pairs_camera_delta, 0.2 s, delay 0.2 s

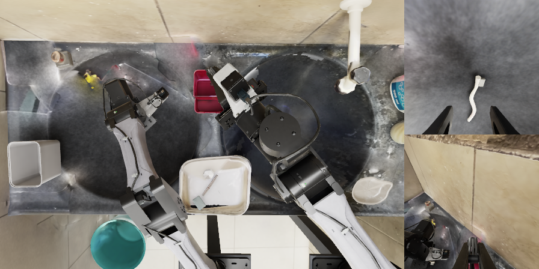R 24 -111 564, -61 -75 27, 77 -64 -5, 12. L -195 -60 975, -4 -7 100, 67 74 8, 45. Camera 873, -1 6 -100

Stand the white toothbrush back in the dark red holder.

R: position x=+0 y=+0 z=+0 grip=-5 | L: position x=+7 y=+6 z=+9 rotation rx=-3.3 ry=+2.3 rz=+0.7 grip=-1
